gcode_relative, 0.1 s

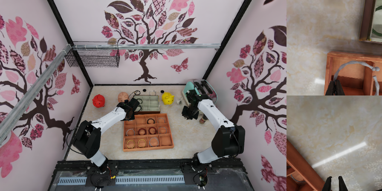R 285 -276 133, 8 1 -100, -45 -89 -5, 12. L 316 166 102, 39 17 -91, 14 -98 -13, 4. Camera -123 47 883, 64 -1 -77, -1 -100 0

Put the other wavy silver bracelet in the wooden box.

T2 G91 G1 X-0.3 Y0.1 Z-0.3 A0.0 B0.0 C0.0 S0.0
